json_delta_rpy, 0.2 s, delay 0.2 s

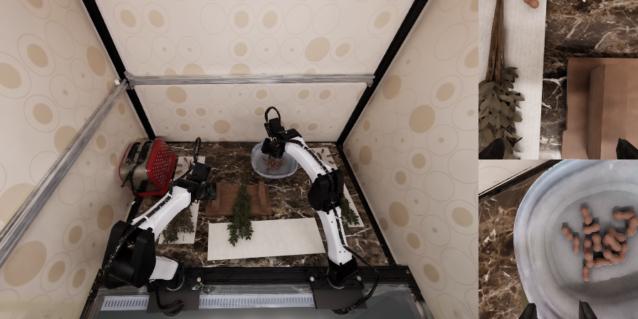R 534 -91 160, 50 9 -86, -29 -92 -27, 34. L 322 225 128, 48 3 -88, 3 -100 -2, 89. Camera -127 67 896, 64 -1 -77, -1 -100 0

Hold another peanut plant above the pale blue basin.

{"right": {"grip": 0.37}, "left": {"position": {"x": 11.2, "y": 39.7, "z": -17.7}, "rotation": {"roll": -0.3, "pitch": -3.4, "yaw": 0.7}}}
